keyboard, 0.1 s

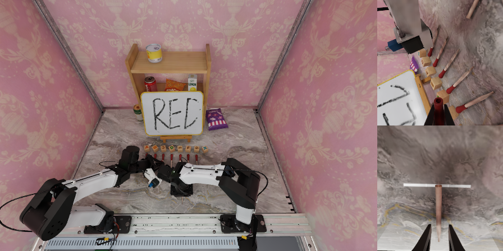R -35 850 251, 1 100 -1, 100 -1 2, 22. L -142 781 375, 77 53 35, -45 85 -29, 11. Camera 874, 0 78 63, 100 1 0

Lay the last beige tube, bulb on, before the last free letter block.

L> x3
